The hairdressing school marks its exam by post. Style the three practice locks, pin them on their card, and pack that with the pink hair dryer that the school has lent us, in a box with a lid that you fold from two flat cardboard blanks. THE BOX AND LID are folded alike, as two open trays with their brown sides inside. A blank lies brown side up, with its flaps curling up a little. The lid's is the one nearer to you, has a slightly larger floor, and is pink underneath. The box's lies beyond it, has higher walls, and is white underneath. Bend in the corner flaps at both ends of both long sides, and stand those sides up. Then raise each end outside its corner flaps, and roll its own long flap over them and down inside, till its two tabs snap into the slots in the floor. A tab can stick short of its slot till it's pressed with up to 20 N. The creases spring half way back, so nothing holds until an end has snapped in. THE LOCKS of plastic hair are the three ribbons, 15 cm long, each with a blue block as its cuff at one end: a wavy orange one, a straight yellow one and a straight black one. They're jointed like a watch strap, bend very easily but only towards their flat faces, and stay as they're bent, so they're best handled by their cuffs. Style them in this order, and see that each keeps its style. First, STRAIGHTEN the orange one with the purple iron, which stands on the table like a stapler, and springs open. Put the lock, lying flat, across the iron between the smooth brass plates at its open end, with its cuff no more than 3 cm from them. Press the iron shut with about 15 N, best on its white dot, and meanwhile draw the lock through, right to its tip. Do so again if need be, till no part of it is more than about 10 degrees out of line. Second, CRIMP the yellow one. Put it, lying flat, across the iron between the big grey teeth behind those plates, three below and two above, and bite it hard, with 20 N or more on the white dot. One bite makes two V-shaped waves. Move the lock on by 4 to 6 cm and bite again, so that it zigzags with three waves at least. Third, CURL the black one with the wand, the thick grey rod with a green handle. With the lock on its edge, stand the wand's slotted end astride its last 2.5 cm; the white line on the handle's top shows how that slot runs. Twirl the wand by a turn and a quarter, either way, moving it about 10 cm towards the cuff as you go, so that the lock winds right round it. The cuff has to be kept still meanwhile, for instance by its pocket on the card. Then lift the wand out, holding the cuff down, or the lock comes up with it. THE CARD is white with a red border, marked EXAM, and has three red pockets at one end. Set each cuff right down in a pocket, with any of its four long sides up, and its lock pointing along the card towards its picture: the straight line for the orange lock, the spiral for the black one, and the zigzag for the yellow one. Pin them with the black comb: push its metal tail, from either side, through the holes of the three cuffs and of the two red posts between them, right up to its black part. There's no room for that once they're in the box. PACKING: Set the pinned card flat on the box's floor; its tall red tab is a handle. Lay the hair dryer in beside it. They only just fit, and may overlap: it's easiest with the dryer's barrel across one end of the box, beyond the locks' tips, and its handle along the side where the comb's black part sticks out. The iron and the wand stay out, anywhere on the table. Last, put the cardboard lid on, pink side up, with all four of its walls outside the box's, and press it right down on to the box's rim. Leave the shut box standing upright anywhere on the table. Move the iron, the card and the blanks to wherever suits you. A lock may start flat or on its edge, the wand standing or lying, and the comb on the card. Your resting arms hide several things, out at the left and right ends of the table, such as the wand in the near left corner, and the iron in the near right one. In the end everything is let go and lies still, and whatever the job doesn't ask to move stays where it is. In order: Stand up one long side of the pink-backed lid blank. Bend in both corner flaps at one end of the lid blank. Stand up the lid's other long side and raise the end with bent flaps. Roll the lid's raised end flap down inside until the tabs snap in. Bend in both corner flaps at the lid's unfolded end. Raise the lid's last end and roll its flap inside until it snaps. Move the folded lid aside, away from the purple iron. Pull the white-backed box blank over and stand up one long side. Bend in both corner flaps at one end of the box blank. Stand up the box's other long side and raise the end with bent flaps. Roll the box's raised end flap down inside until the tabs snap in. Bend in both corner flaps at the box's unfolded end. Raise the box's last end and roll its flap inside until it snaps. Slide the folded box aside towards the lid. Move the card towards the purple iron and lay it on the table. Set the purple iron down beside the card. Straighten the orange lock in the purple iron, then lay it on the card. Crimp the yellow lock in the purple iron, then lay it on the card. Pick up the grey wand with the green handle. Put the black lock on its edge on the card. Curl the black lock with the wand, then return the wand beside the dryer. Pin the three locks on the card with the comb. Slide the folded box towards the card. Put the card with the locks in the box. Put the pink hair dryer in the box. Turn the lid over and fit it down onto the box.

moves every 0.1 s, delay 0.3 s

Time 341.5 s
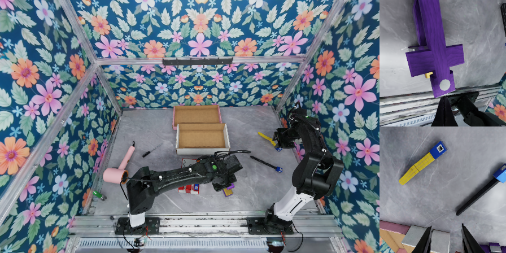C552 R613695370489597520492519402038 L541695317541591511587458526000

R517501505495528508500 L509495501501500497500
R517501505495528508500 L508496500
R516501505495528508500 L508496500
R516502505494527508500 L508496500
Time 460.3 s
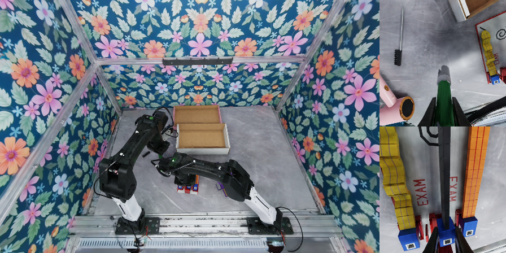C552 R496720324522598499597478487021 L458690355500600500587500450020

R497499501
R496499501
R496498501502499500490
R495496502504499499490
R495495502505499498490
R496495501505499497490
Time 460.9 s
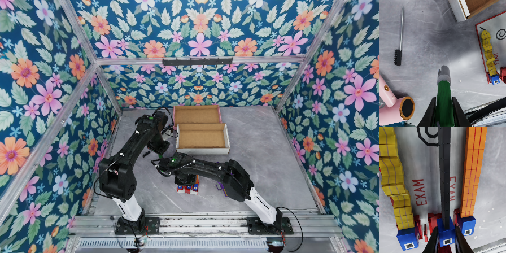C552 R495719325522597500597478487021 L458690355500600500587500450020

R497497501503499497490
R498499501
R499501501
R498502501
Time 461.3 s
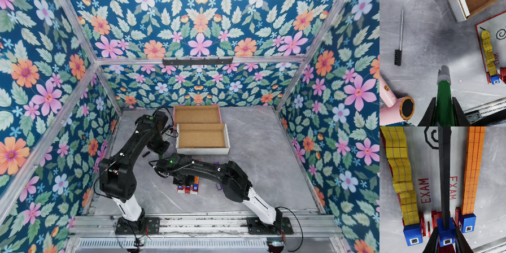C552 R494718325525597504596476488021 L458690355500600500587500450020

R497502501
R497502501
R498503500
R498503500
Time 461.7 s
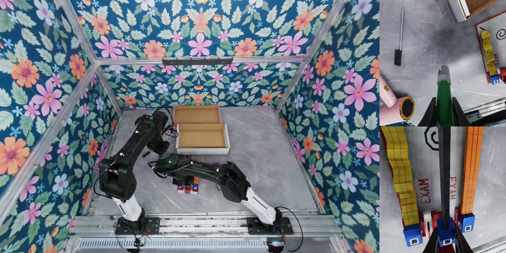C552 R494718325526596504596475488021 L458690355500600500587500450020

R498504500
R498506500
R498507500
R498508500
R498510500
R498511500
R498511500
R498511500
R498510500
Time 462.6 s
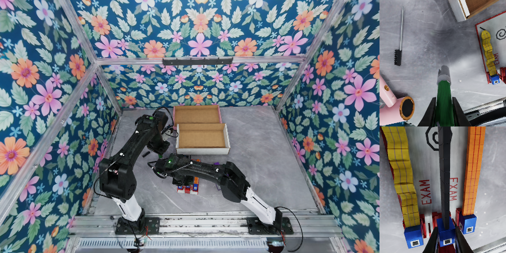C552 R494719325526596504596474488021 L458690355500600500587500450020

R498508501
R498507501
R498507500
R498507500
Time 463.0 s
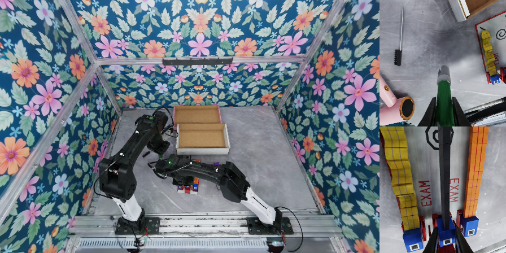C552 R494720325526596504596475488021 L458690355500600500587500450020

R498507500
R498507500
R498507500
R498506500
R499504500
R499504500
R499504500
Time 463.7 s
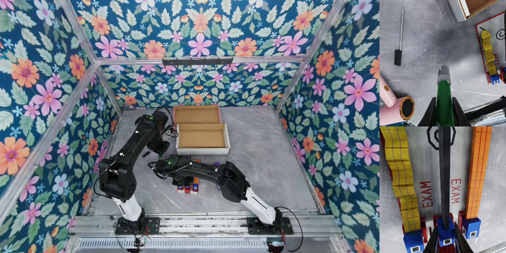C552 R494721325526597505596475488021 L458690355500600500587500450020

R499504500
R499504500
R499504500
R499504500
R499504500
R499504500
R499504500
R499500499
R498496499
R498496498
R498496498
R498496497
R498496496
R498497496
R498497495
R499498496
R499499496
R499501497
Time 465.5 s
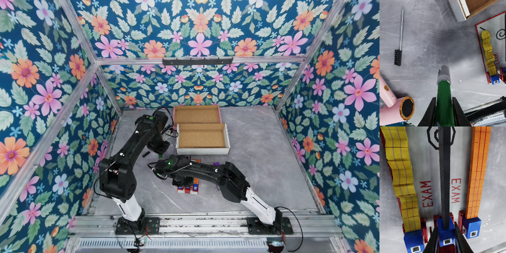C552 R493721325526596505596475487021 L458690355500600500587500450020

R499502497
R499503497
R500505497
R499506497
R499508497
R499508497
R499507497
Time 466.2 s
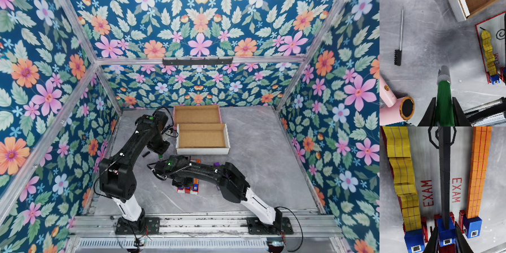C552 R493721325526596506596475487021 L458690355500600500587500450020

R499507497
R499507497
R499507497
R499507497
R499508497
R499508497
R499508497
R499508497
R499507497
R499507497
R499507497
R499504496
R499501496
R499497495
R499494494
R499495494
R499495494
R499496494
R499496494
R499498494
R499499494
R499501494
R499502494
R499503495
R499505495
R499506495
R499508495
R499508495
R499507495
R499507495
